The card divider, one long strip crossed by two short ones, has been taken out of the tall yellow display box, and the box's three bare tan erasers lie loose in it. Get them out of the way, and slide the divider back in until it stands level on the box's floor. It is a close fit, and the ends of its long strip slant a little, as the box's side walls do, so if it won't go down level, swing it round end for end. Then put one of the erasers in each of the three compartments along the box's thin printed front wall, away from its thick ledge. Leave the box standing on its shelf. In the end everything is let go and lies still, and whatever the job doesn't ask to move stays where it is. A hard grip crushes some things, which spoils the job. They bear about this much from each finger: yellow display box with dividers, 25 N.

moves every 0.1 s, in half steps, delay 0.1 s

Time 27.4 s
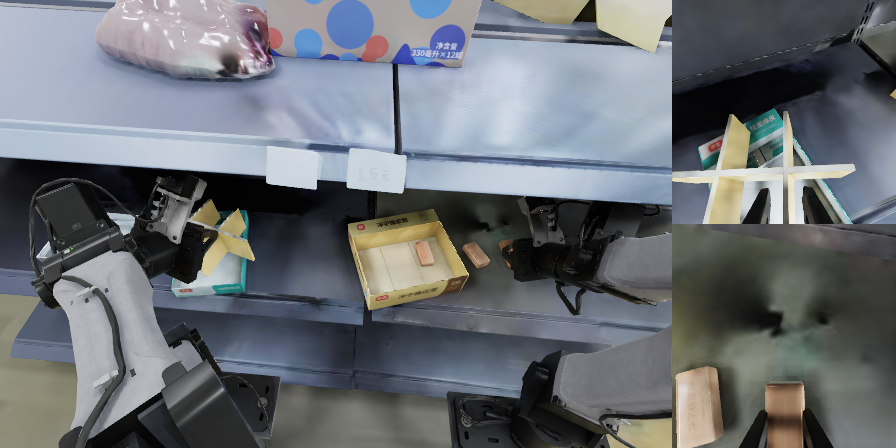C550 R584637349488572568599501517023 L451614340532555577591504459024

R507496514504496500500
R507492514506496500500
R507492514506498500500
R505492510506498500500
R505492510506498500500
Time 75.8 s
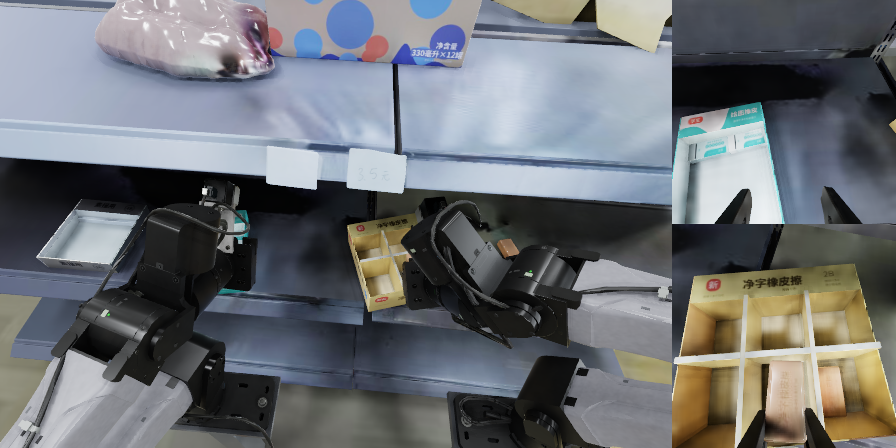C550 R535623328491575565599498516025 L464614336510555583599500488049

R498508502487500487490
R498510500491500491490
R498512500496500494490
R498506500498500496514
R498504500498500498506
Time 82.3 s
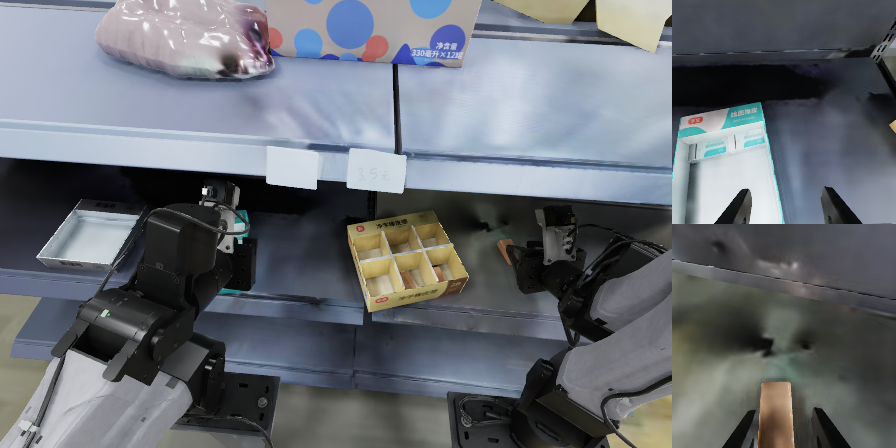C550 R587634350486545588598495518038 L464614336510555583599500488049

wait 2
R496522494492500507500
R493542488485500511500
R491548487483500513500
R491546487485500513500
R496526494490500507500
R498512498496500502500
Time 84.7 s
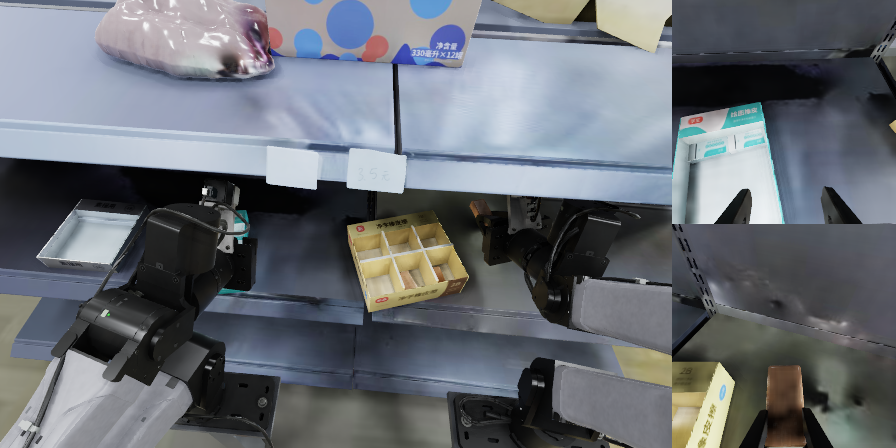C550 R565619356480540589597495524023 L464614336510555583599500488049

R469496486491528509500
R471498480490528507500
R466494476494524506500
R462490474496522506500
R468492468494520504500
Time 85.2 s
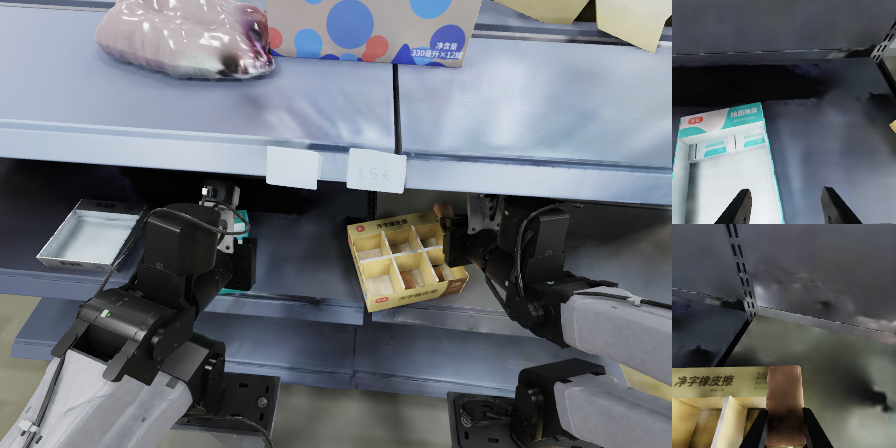C550 R549618351478544587597500524023 L464614336510555583599500488049

R471498462490520503500
R473496460490520503500
R473494454488518501500
R475492450486516501500
R483490453486516501500
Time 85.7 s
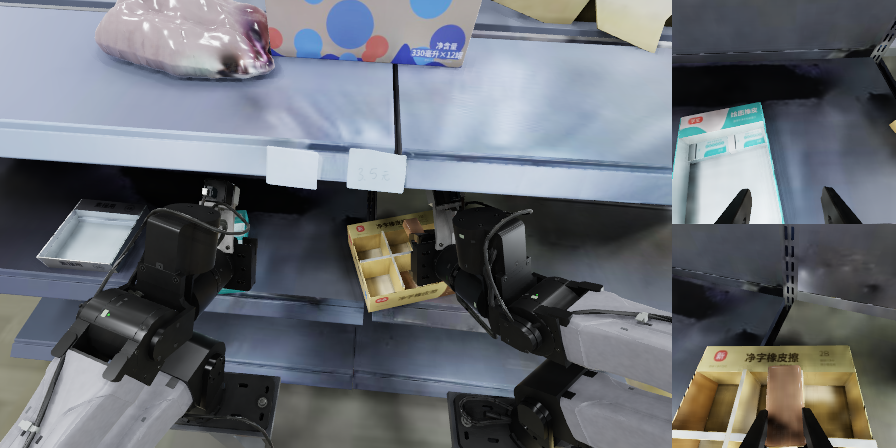C550 R534618341474550583596504528023 L464614336510555583599500488049

R489492451480516495500
R490496445473516492500
R488496439467516490500
R494502440465518488500
R515512459473520486500
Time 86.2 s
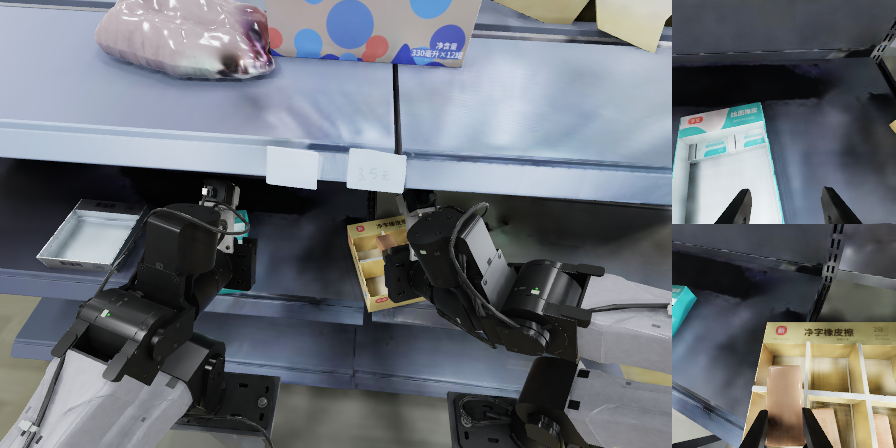C550 R522614329469561573594510532023 L464614336510555583599500488049

R528528466475518484500
R530536470477516482500
R522534470477512484500
R516526473479508487500
R517516481485506489500
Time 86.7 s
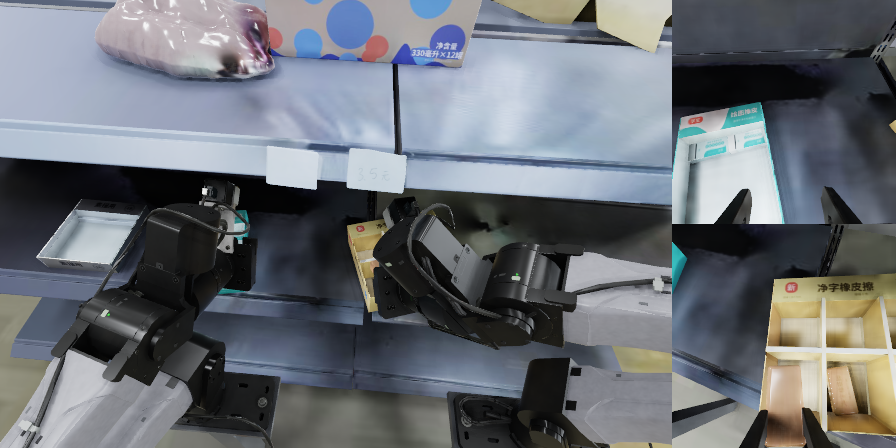C550 R521618322475574562596509528023 L464614336510555583599500488049

R508502499498510494500
R501488516508514499500
R501486518510514499500
R505484520512512499500
R509482519512512499500
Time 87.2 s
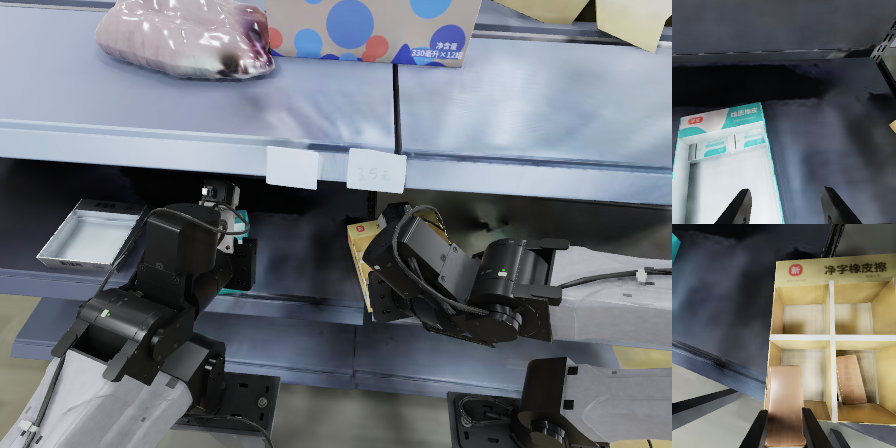C550 R519620320476578558596510527023 L464614336510555583599500488049

R511482517512512499500
R511484517510512499500
R511484517510512499500
R511486515510510497500
R511490511508506497500
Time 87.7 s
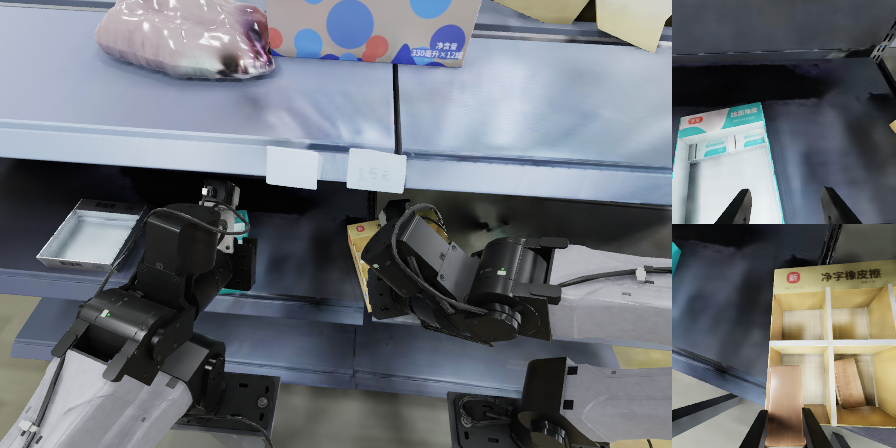C550 R519619321477576561596510524023 L464614336510555583599500488049

R509494507504504498500
R504498502
hold
hold
hold
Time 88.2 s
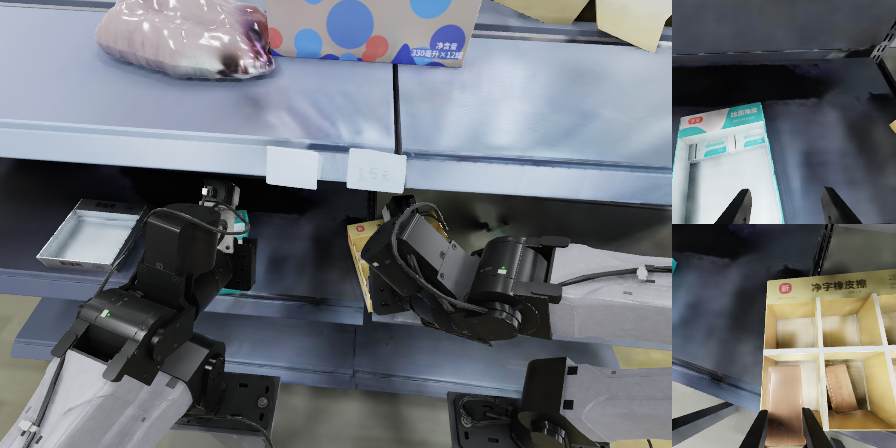C550 R520618323479574563597508522023 L464614336510555583599500488049

hold
R504512506498502494500
R509522513493506488500
R509532515491508485500
R509538513491506483500
R507536510491504483500
R507534510491504485500
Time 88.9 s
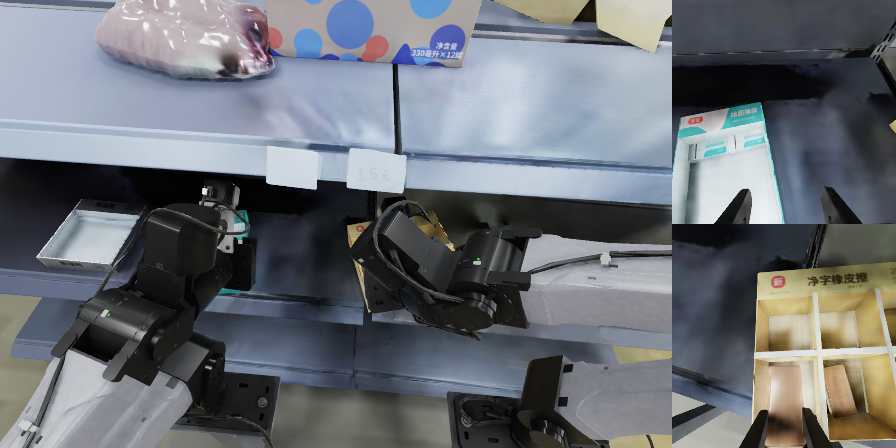C550 R521622324486578561598502520023 L464614336510555583599500488049

R505528510493504486500
R507524508493504490500
R502516502495500492500
R498510496
R498508496498498496514
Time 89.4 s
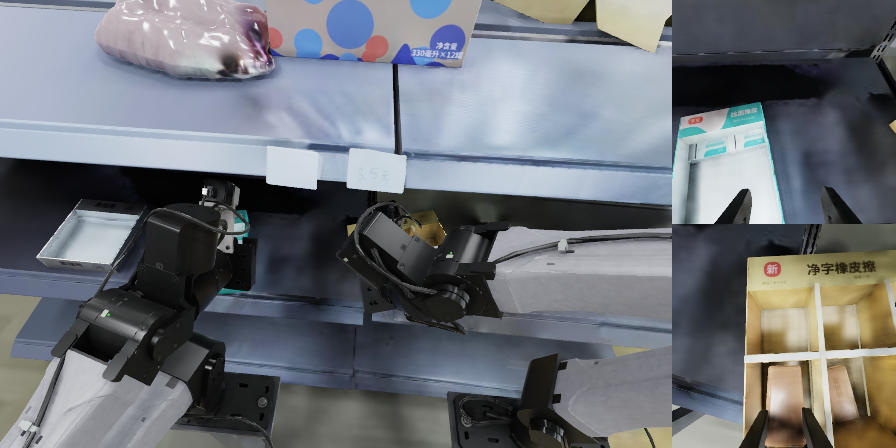C550 R520626325491581558598497519023 L464614336510555583599500488049

R502508496498498496506
R504510496
R504510496
R504510496
R504510496
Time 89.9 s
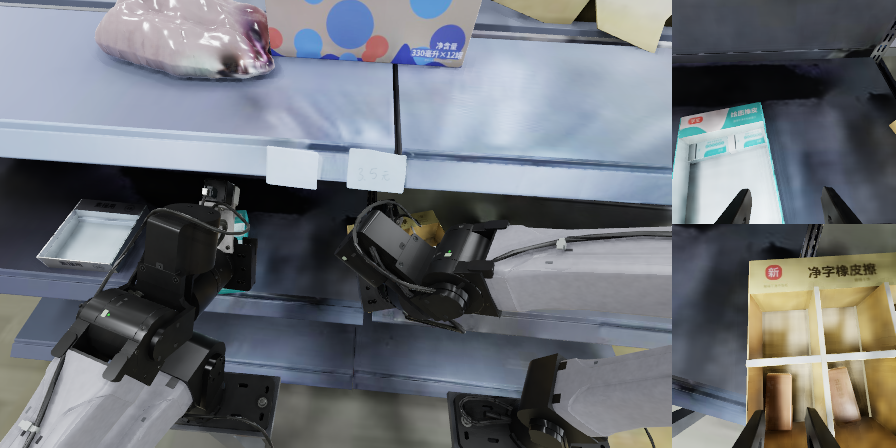C550 R520625326491581558598497518029 L464614336510555583599500488049

R504510496
R511496487502496504500
R516482477507496512500
R540464471515500513516
R560452472523504508516
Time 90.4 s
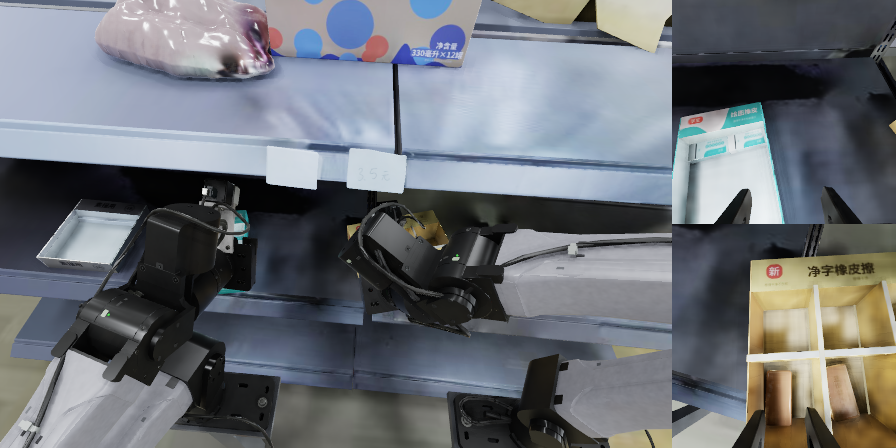C550 R521624324488579560598500520032 L464614336510555583599500488049

R570466465522504503514
R567490459516502497505
R558510462508502493500
R523496480508502499500
R490478497509502509500
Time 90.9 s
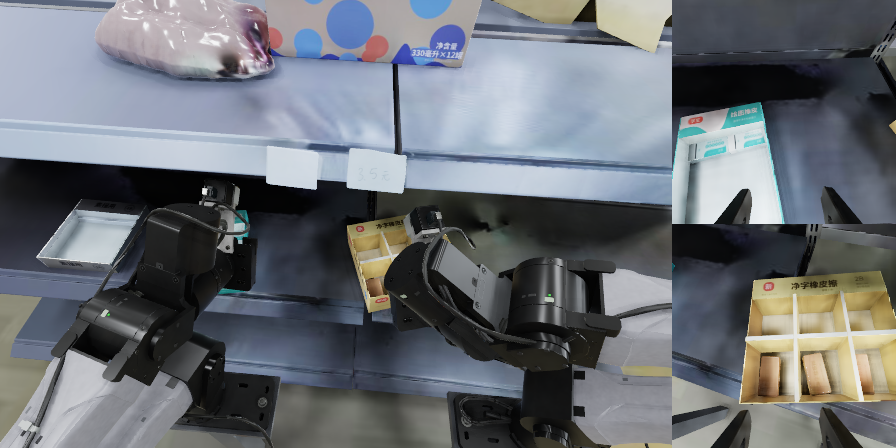C550 R527615318480569569597505523048 L464614336510555583599500488049

R486480501509502509500
R490484505507502508500
R492484507505504508500
R494486506503504508500
R494488504503502508500
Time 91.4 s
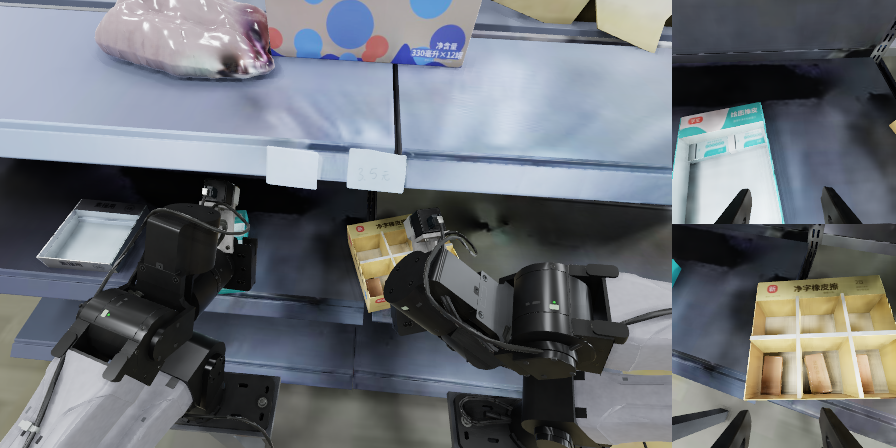C550 R526614317479568571597505524048 L464614336510555583599500488049

R494488504503502508500
R494490504503502508500
R496490504502502506500
R498492502
R500494502
R500496502
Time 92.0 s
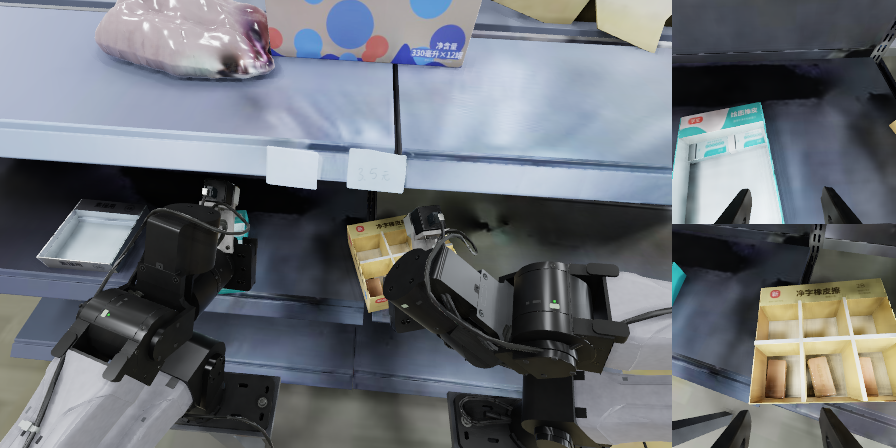C550 R525613318478566572597507523048 L464614336510555583599500488049

hold
hold
hold
hold
hold
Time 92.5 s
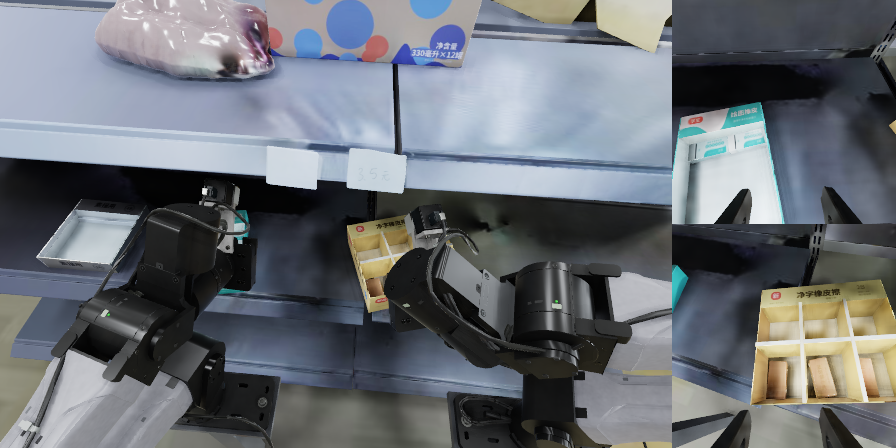C550 R525613318478566572597508523048 L464614336510555583599500488049

hold
hold
hold
hold
hold
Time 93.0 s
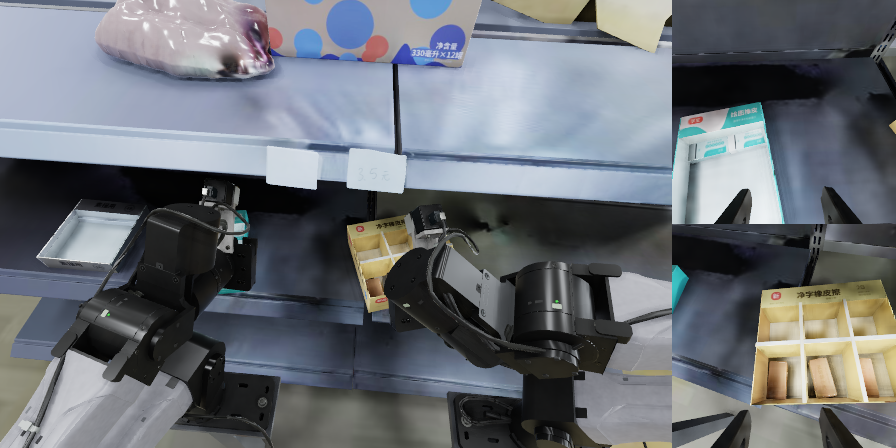C550 R525613318478566572597508523048 L464614336510555583599500488049

hold
hold
hold
hold
hold
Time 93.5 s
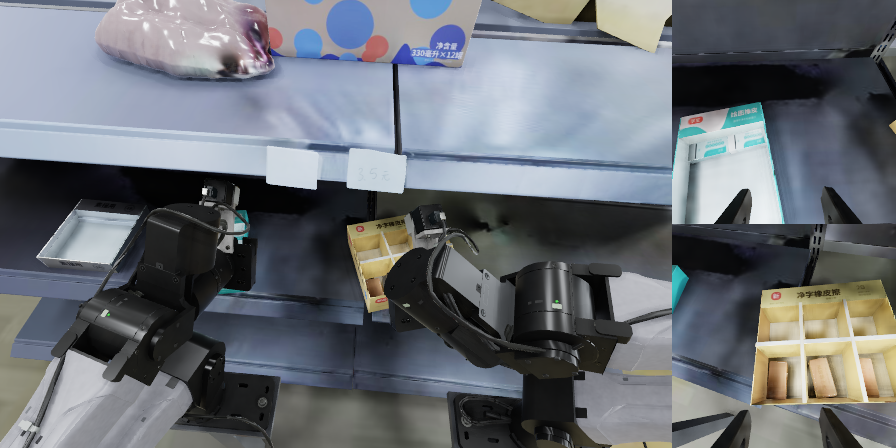C550 R525613318478566572597508523048 L464614336510555583599500488049

done
